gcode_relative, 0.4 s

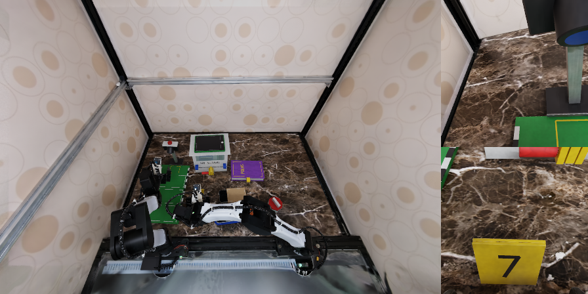R 231 168 41, 81 1 -58, 2 -100 2, 74. L 361 393 128, 93 14 -34, 5 -97 -26, 95. Camera -130 60 887, 64 -1 -76, -1 -100 0

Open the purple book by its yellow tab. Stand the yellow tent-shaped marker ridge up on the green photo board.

T1 G91 G1 X10.6 Y-48.3 Z13.7 A0.8 B0.3 C0.2 S73.5
T2 G91 G1 X-32.7 Y-42.7 Z-9.1 A-2.7 B3.9 C1.5 S94.6
